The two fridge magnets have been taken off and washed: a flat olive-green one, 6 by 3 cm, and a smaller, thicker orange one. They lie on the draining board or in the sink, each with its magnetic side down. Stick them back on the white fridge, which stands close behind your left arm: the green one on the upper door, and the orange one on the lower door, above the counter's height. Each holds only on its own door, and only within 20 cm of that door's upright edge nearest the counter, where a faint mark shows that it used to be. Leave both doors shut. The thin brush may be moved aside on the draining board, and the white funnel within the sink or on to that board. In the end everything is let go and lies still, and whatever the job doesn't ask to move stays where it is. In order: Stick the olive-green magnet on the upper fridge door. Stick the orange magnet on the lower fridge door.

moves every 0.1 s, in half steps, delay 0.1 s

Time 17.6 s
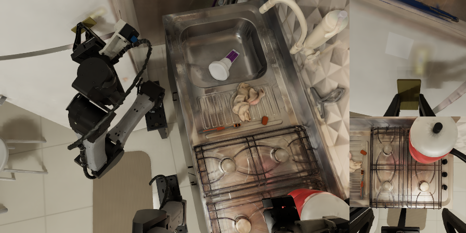C576 R570638219543589511522502402093 L446609334458499591526596513028

L501488537505500497500
L508490537502500499500
L510490535502502499500
L520490536502508499500
L530492538500514500500
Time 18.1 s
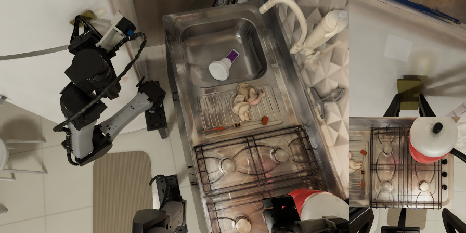C576 R570638219543589511522502402093 L445609339461499592527595513028

L539492534500518500500
L551492535500524502500
L560494531500526502514
L565494528499528504505
L575502520496532507505
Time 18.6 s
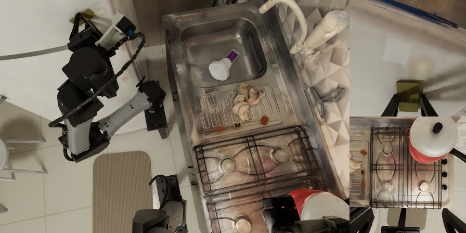C576 R570638219543589511522502402093 L446609340466499594527596511035

L577508512494532509500
L544504488494508507515
L507500469497486505513
L499494477500486502507
L508490494
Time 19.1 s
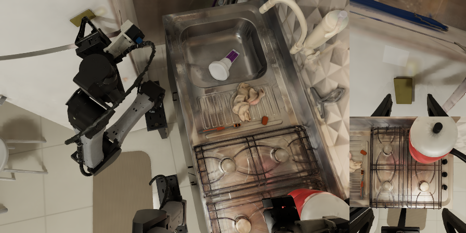C576 R570638219543589511522502402093 L450611336464501593524597509049

L518492511502508500500
L518492512502508500500
L518492512502508500500
L517492514502508500500
L514492512502506500500
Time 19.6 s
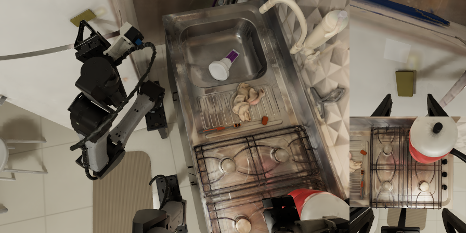C576 R570638219543589511522502402093 L450611334463501593524597509049

L512492511
L508492510
L506496510
L504498507
hold
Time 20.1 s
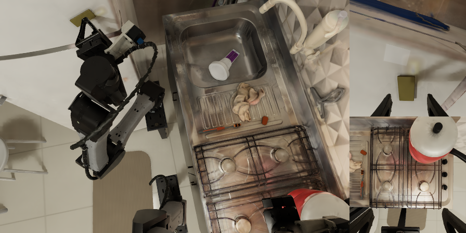C576 R570638219543589511522502402093 L451610335465500594524597509049

hold
hold
hold
R515512522498488501500 L529516492493516502500
R533524543495478503500 L559530487485534505500
R549554578493464511489 L581552480474544504500
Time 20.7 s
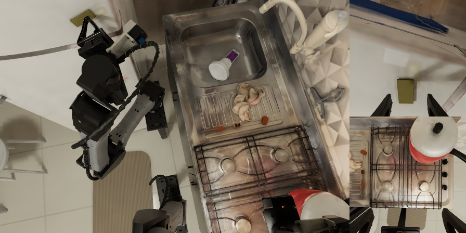C576 R571638220543590512524502403093 L453610336467500595524597508049

R563578597492456517489 L594566475467550502500
R562600610491452520486 L602582496457552498500
R560610611491452522492 L605592515450552494500
R553610612489452520488 L603598541443550490500
R553608613489450518492 L601604559437546489500
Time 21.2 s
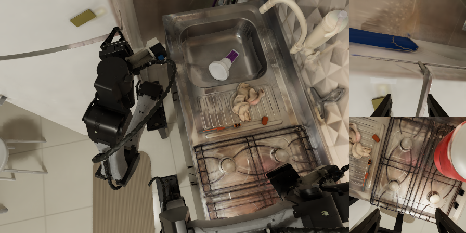C576 R581658244521596518554504416071 L471622337495523597520596478049

R553602615491450512488 L595604574434538490500
R556594616494450507492 L590600579434530492500
R557590621497450503489 L586596586437522495500
R556588625498448501493 L585590592443514499500
R554590628499448498495 L582586596452506503500
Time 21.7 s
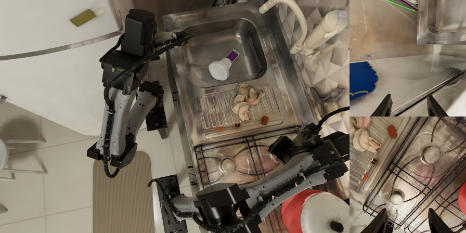C576 R590678265507598516576505435055 L487642354511563577511576436049

R549592629501448496500 L571584599457496506500
R547594629502452492500 L565586598463492510500
R545598628504454491500 L568588594466492512500
R539596612507462489500 L568590584468496513500
R530594598507468489500 L566588577468496513500
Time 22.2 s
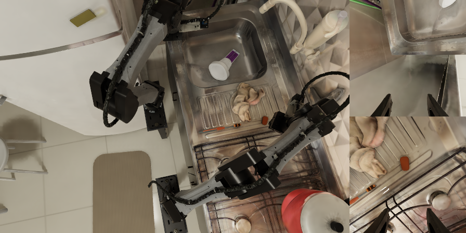C576 R600697291506598518592502461052 L503666374505589546502546411049

R507586557503478497500 L560564568476496507500
R493580529500486502500 L557550561479498503500
R487554511499492504500 L546536548484498500500
R489538504499494506500 L539528536485498501500
R491528504499496506500 L524510518490498498500
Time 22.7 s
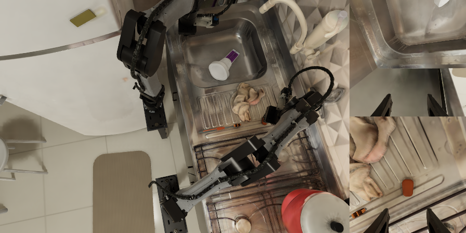C576 R602710299506598519596500471052 L513684387497596527499527404049

R489524502499496506500 L514494503
R489524502499496506500 L505484495
R489522502499496506500 L504482493
R489520502499496506500 L501484494
R489516502 L502484492
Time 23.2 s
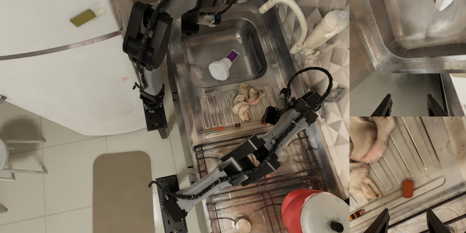C576 R602712299505598519596500472052 L516686390498597524500524403049

R493506502 L500486492
R495500503 L498492489
L498494491
L498496493
L499496498
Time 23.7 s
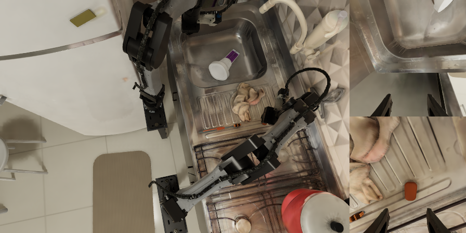C576 R601713300504598519596502473052 L516685389497597523501523403049

L500494500
L500494500
L500496502
hold
hold
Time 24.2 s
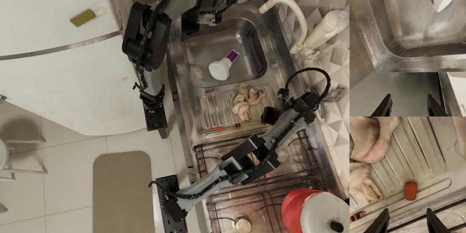C576 R601713300504598519596502473052 L516685388498597523501523403049

hold
R510520502
R517542506501500496500
R516558504
R516560502
R515548499
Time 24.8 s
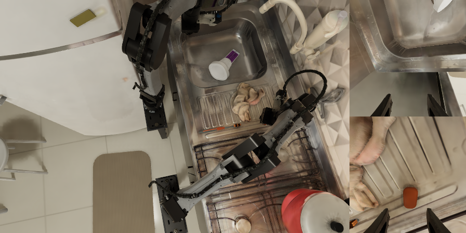C576 R601719300503598519596502474052 L516685388498597523501523403049

R513538499
R509532498500500498500
R505532495
R505526495500500500495
R505516495500502498495
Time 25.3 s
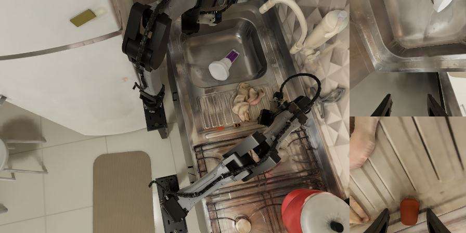C576 R602726301503598519597502474051 L516685388498597523501523403049

R503514497500502500492
R501514494500502500492
R499514494500502502492
R500514492500502502492
R498514493498500501492
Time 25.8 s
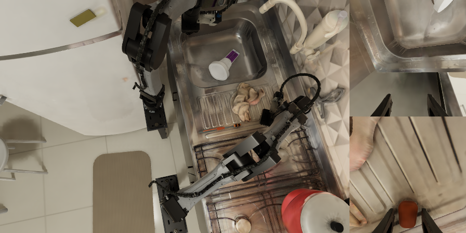C576 R603726301504598520597501474037 L516684389498597524501524403049

R496514493498500501492
R496512493498500501492
R496514493498500501492
R496514491496500501492
R496514491496500501492
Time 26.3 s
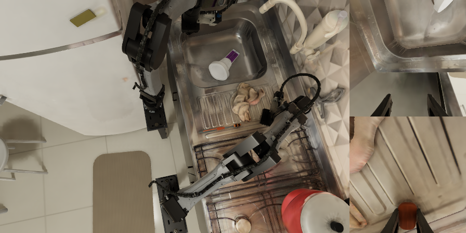C576 R603726302504598521597501474024 L516684389498597524501524403049

R496514491496500501495
R496512491496500501495
R487488485493500504506
R482464479490500508500
R484426482492500508500
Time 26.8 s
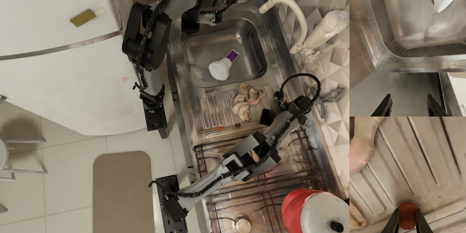C576 R603726302504598521597501474024 L516684389498597524501524403049

R489388485493500504500
R507374498499500496500
R516376504504500491500
R510404500502500492500
R505428497501500494500
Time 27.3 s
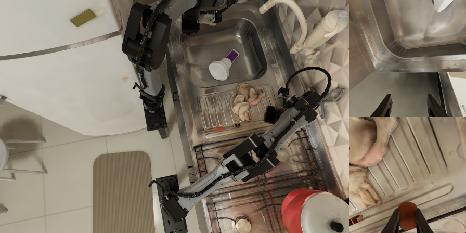C576 R602714301501598519597504474024 L516684389498597524501524403049

R503446497
R503454497
R507454498502500492500
R508454500502500492500
R510454500504500493500
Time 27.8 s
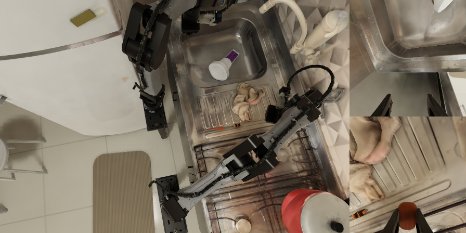C576 R601712301500598517597505474024 L516684389498597524501524403049

R510456502504500491500
R510464502504500493500
R506480501
hold
R499512498
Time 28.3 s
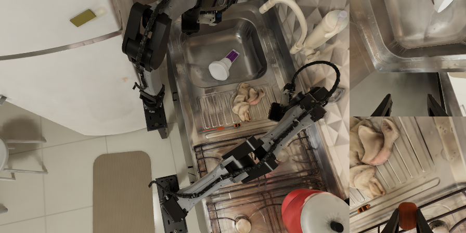C576 R603705301504598520597501474024 L516684389498597524501524403049

R499512498
R499512498
R499512498
R499512498
R499512498
R499512498
R499510498
R500510498
R500508500
R500508500
R500508500
R500508500
R500508502
R500506500
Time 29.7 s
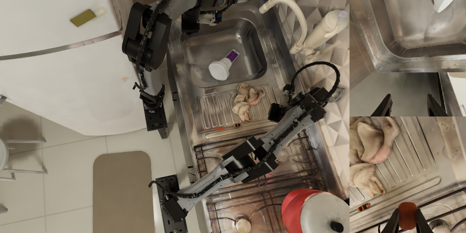C576 R603706301503598519597502474024 L516684389498597524501524403049

hold
hold
R501496502
R501496502
R501496502
R501496502
R501496502
R501496502
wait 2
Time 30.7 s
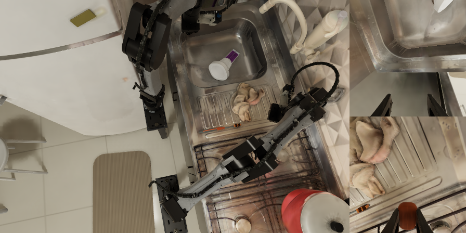C576 R603706301503598519597502474024 L516684389498597524501524403049

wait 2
R487470513508506500500
R475440525515510499500
R430402535520510501500
R393360544529510499500
R356338550536504494500
R343338553541502491500
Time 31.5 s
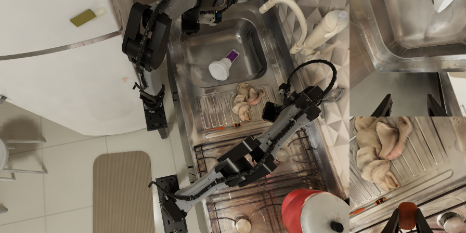C576 R588695302501597523595506471024 L516684389498597524501524403049

R336366541543500494500
R335394528542500498500
R329418517543498500500
R326424512545496501500
R323428507551494500500
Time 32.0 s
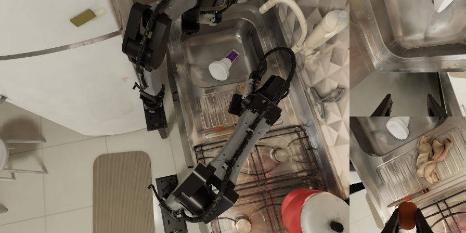C576 R552676304501591542597509477024 L516684389498597524501524403049

R322428507556490499500
R320434504564486501500
R320436504569482502500
R321428508579476505500
R320416514588472509500
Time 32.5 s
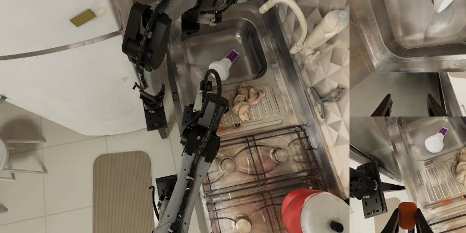C576 R516669300495576565599513493024 L516684389498597524501524403049

R322392521598468511500
R325374526603466515500
R342352534603472516500
R357340540600478520500
R380338547595488523500
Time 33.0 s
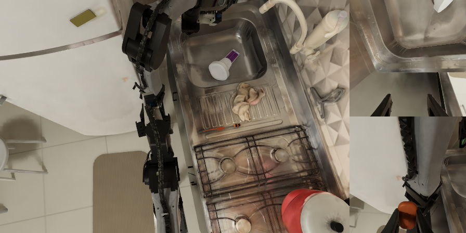C576 R476657301466537587594513531024 L516684389498597524501524403049

R395344551590496526500
R411366555584504526500
R423378556580510525500
R436408561573514524500
R443424565567516522500
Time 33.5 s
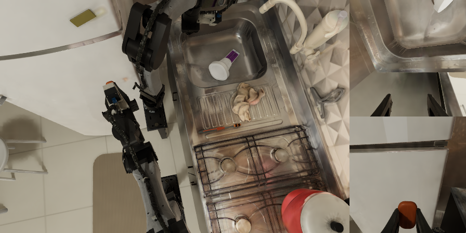C576 R449648315457500590590504543024 L516684389498597524501524403049

R459452558557516520500
R472476549547514518500
R484488539534510514500
R489494536522506509500
R490472535520504509500
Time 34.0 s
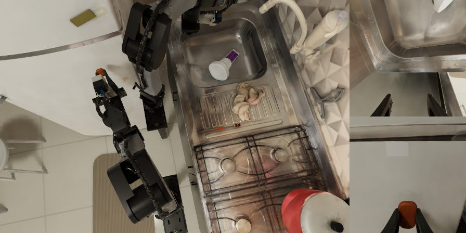C576 R440657327461488591592499539024 L516684389498597524501524403049

R491456539518504511500
R491452529518504511500
R497458522514504510500
R503472515511504507500
R503476513509504506500
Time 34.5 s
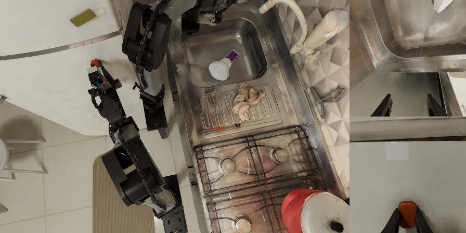C576 R437656334461483591592499539024 L516684389498597524501524403049

R503476515509504506500
R502474519509504506500
R502474519507504506500
R502472519507504504500
R505472514505504503514
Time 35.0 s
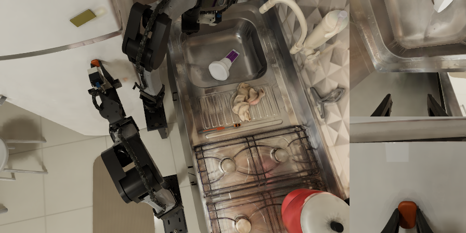C576 R436656334462480590592500539024 L516684389498597524501524403049

R506470508507504506506
R500500500500500500500
R500500500500500500495
hold
hold
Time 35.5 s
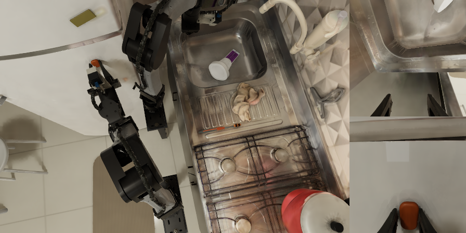C576 R436656335461481590592499539029 L516684389498597524501524403049

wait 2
R500500492500498500517
R503500486500498500517
R513498470500500500510
R528498459
R525490463
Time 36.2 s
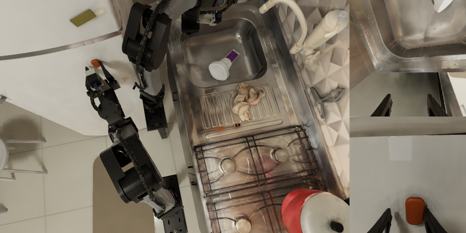C576 R435659333459483590591498542046 L516684389498597524501524403049

R519466474507504506500
R514458485511504507500
R513464487509504506500
R515466487509504506500
R513466487509504506500
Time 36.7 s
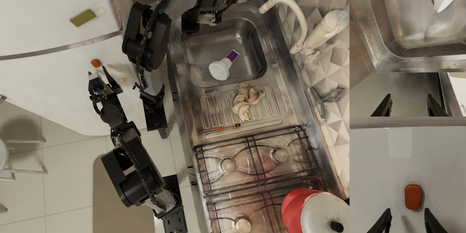C576 R436660330459485590591498542046 L516684389498597524501524403049

R513468489509504506500
R508476494507502506500
R507488498505502503500
R502496499
hold
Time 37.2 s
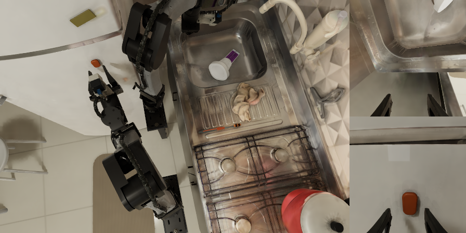C576 R438656329461481590592499540046 L516684389498597524501524403050

hold
R500504500
R498504500
R498504500
R498504501
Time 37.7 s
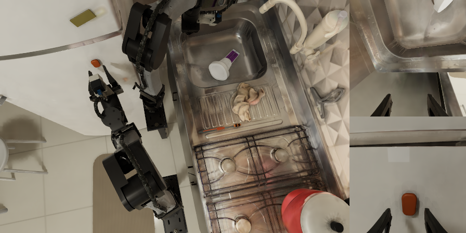C576 R438655329461480590592499540046 L516684389498597524501524403050

R500504502
hold
hold
hold
hold
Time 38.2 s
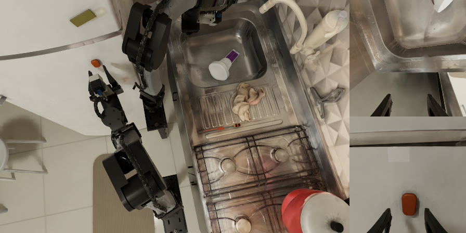C576 R438655329461480590592499540046 L516684389498597524501524403050

hold
hold
hold
hold
hold
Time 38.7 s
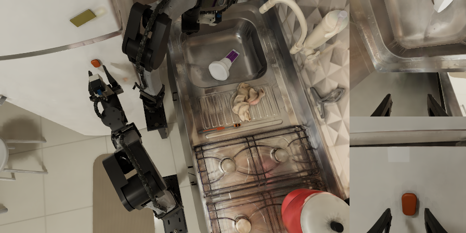C576 R438655329461480590592499540046 L516684389498597524501524403050

done
